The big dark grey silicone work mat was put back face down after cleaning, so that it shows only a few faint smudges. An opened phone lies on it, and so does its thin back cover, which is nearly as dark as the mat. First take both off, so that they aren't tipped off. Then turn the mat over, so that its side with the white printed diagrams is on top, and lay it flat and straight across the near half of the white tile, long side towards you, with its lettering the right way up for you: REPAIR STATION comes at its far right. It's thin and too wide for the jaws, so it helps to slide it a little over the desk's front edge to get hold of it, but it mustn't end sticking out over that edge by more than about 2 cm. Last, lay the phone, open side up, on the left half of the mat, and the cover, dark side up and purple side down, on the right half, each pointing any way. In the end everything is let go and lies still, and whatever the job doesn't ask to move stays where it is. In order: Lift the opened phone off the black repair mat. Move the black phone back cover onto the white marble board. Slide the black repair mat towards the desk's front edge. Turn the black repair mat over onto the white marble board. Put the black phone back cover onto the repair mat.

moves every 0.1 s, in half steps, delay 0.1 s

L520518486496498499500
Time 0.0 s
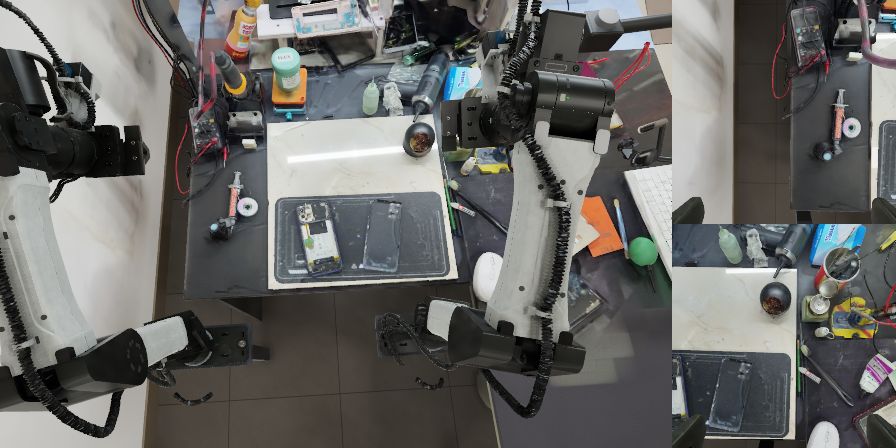C571 R555640336498588547600498507094 L416642325496590544600501507094

L537538470491498498500
L551552457489496498500
L536526466496494501500
L532520469500490502500
L534528469498488500500
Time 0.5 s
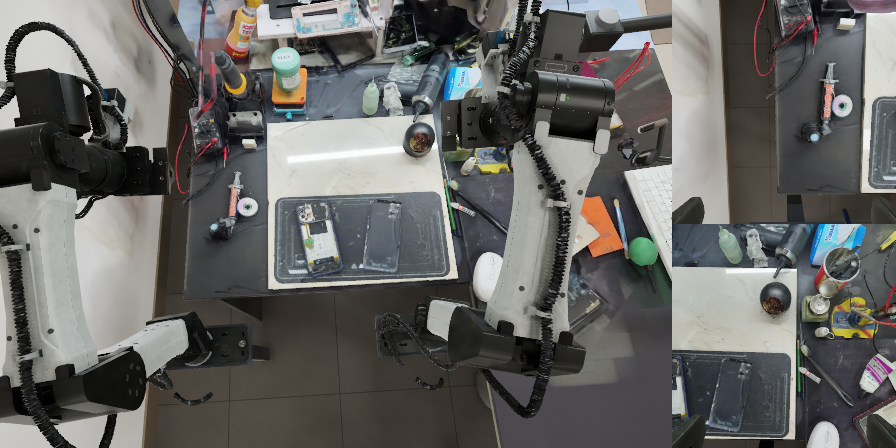C571 R555640336498588547600498507094 L424650320498593537600500506094

L547546458494490499500
L531530469496490501500
L531528473498488500500
L538532476496486501500
L551546467492486500500
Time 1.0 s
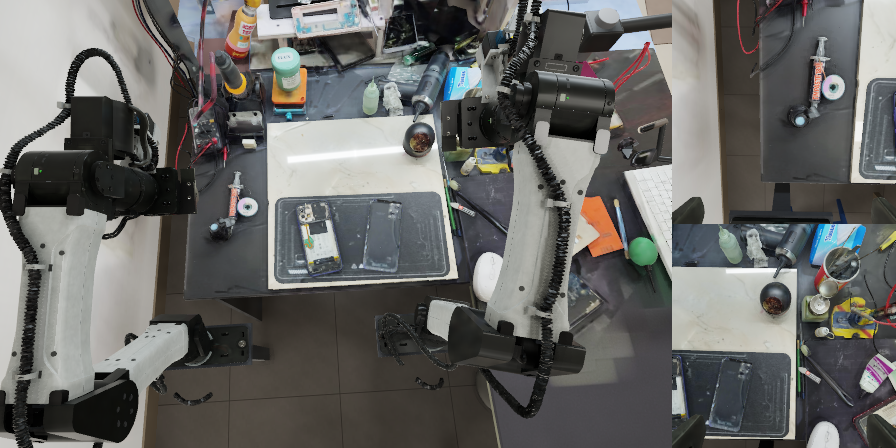C571 R555640336498588547600498507094 L433659314498595531600500508094

L534530477496486499500
L534528485498484498500
L543530489498484498500
L558542486496488499500
L539530492498488498500
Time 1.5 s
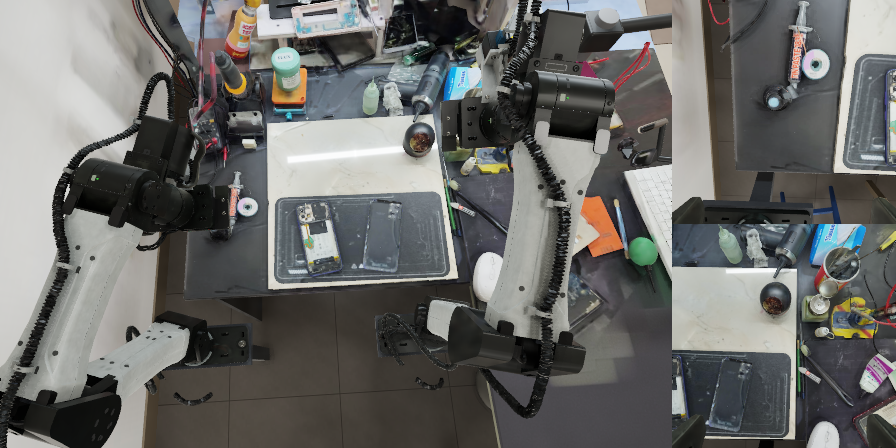C571 R555640336498588547600498507094 L444667309498597524600500509094

L539532502496484499500
L549536509494484499500
L565548507490486500500
L546538505494488499500
L545534509496486499500
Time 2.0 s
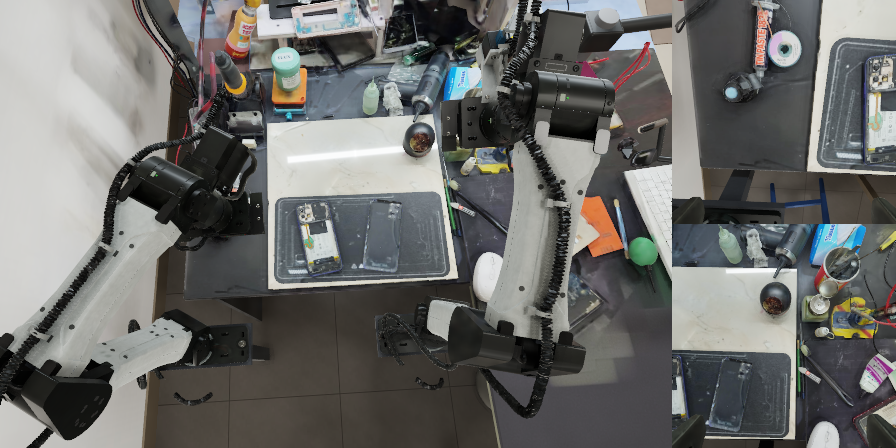C571 R555640336498588547600498507094 L456675308498598518599499511094

L551534510496486499500
L567544511489488498500
L549534509492492500500
L551530510493490497500
L561528510494490493500
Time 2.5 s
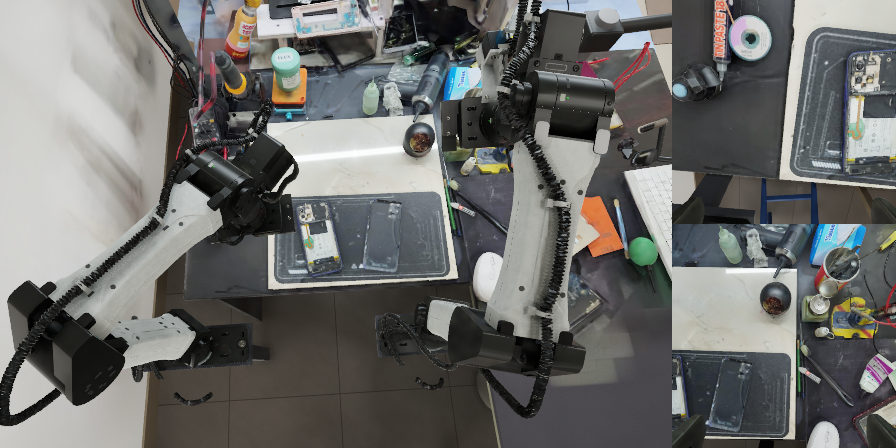C571 R555640336498588547600498507094 L465683310497599513599501516094

L578538511491492494500
L561524510493492493500
L564520514494492491500
L570520512494492489500
L584530512490492492500
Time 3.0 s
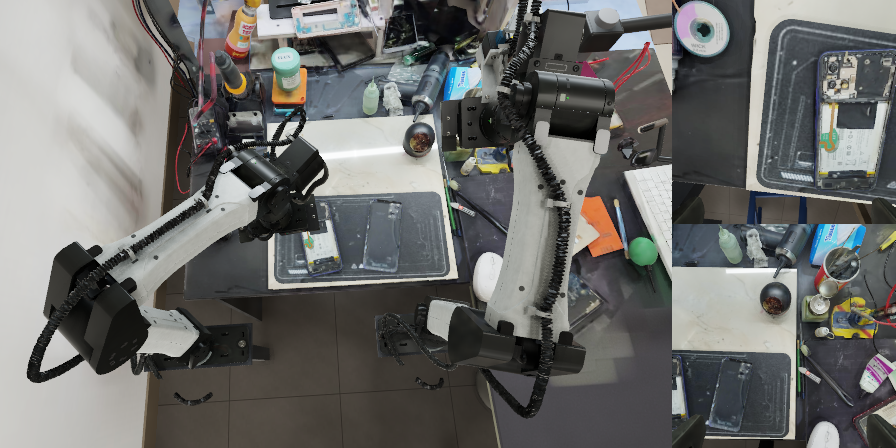C571 R555640336498588547600498507094 L476690312497600509598501519094

L564524505491494494500
L554534503493492493500
L541538502494492493500
L542546504493494493500
L533542500493496495500
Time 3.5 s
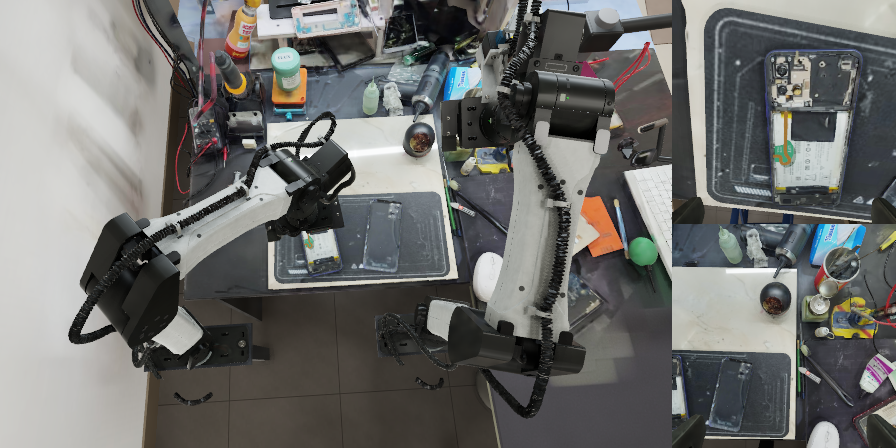C571 R555640336498588547600498507094 L487698314500600506598499521094

L519540494493498497500
L511536492
L504538487494498499500
L502538487492498502500
L502534487492500502500
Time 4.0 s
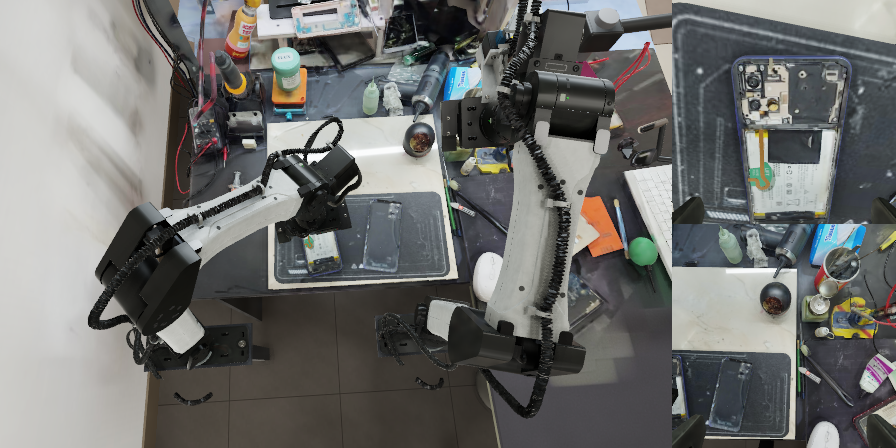C571 R555640336498588547600498507094 L490704316502600506597497522094

L502532487492500502500
L499530486492500502500
L499530484492500502500
L497528484492500502500
L497522484492500502500
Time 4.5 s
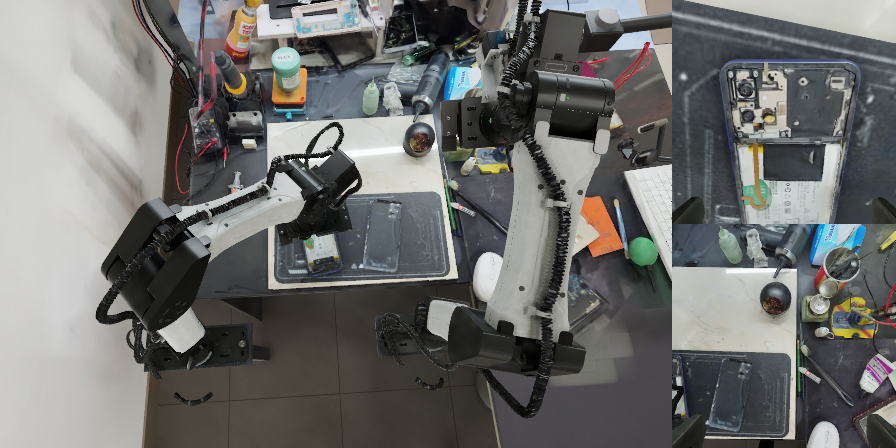C571 R555640336498588547600498507094 L490708316502600506597496523094

L497518484493500504500
L497514484493500504500
L497514484493500504500
L495514485493500504500
L494514483493500504500
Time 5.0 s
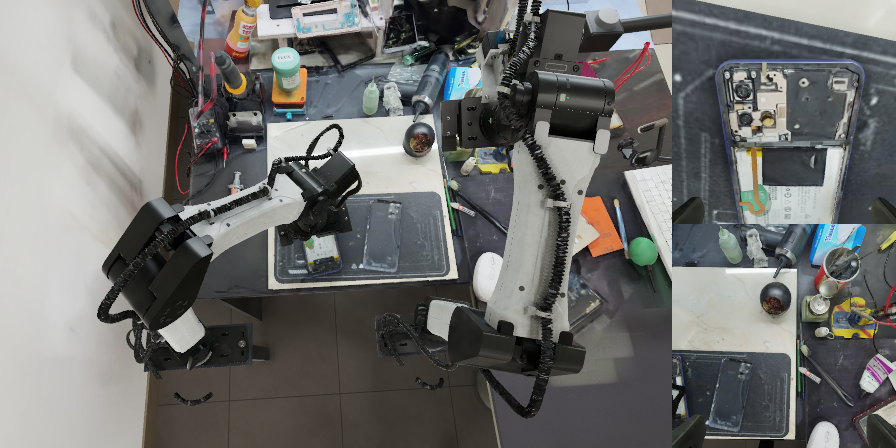C571 R555640336498588547600498507094 L490709316503600506597496522094

L494514483491500504500
L494512483491500504500
L494512483491500504500
L494512483493500504500
L495512485493500504500
L495512485493500504500
L494512483493500504500
L494512483493500504500
L494512483491500504500
L494510483491500504500
L494510483493500504500
L495510485493500504500
L495510485493500504500
L495510485493500504500
L495510485493500504500
L495510485493500504500
L495510485493500504500
L495510485493500504500
L497510486493500504500
L495508487493500504500
L496506489
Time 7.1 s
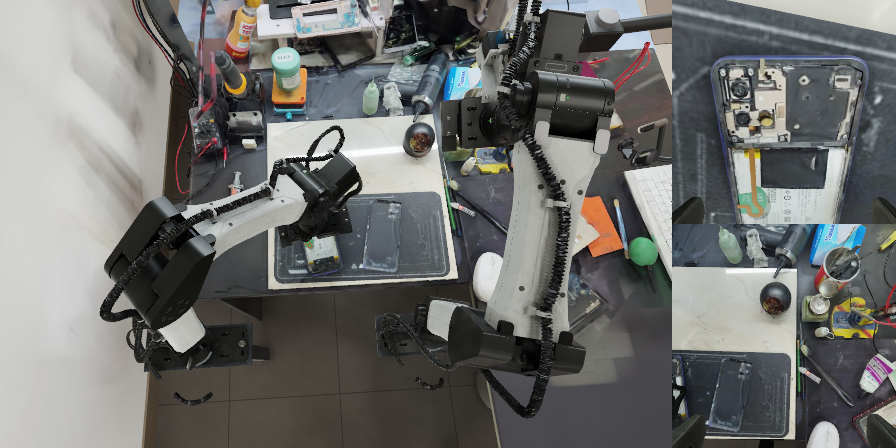C571 R555640336498588547600498507094 L491710315502600505597497522094

L494502491
L494502493
L498504488
L501506484
L503508483495500503500
L499512486493500506500
L496518491493500507500
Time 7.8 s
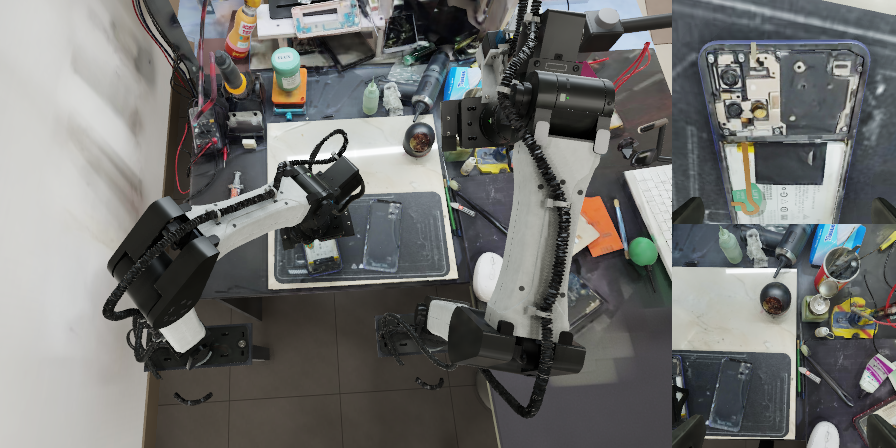C571 R555640336498588547600498507094 L492711314502600504598497522094

L497514495495500505500
L497512496495500505500
L500510498495500505500
L500510498495500505500
L500510500
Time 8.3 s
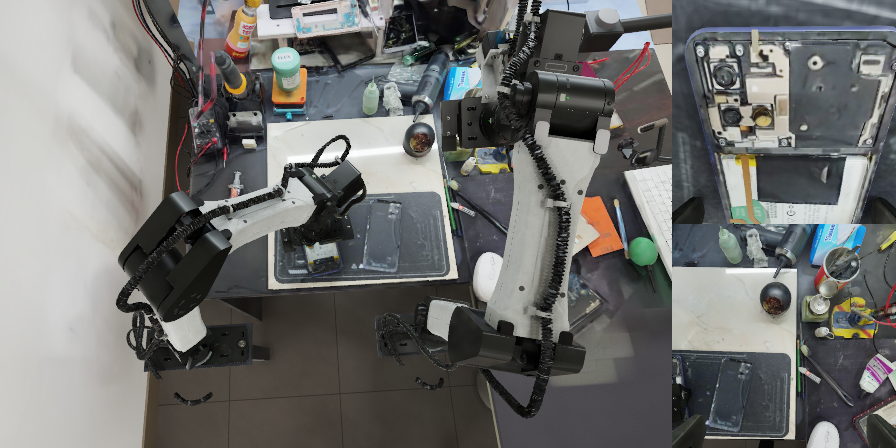C571 R555640336498588547600498507094 L491714313499600500598501522094

L500500500500500500500
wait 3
L500500500500500500462
L500500500500500500462
L498500498500500502481
L498500498498500502482
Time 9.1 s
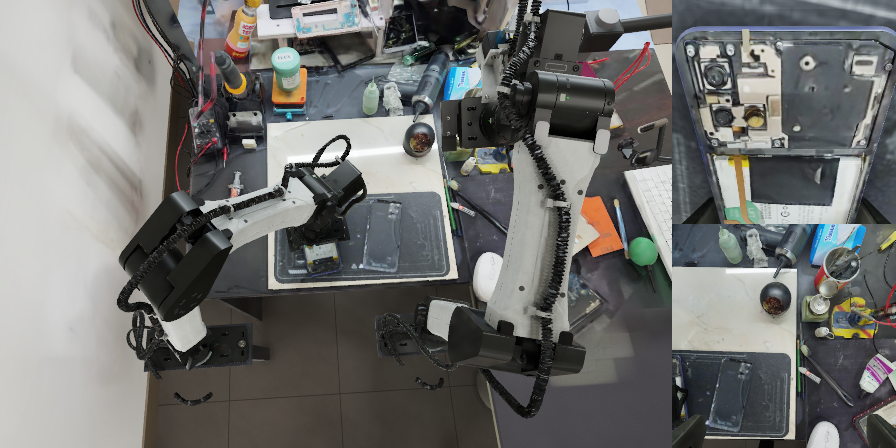C571 R555640336498588547600498507094 L491714313499600500598500522074

L498500498498500502482
L498500498498500502482
R488526490494502501500 L498474498
R474552481488506502500 L496446499
R464572473484508501500 L496420499
R471550477492508500500 L498418500
R477540478498512498500 L479414498
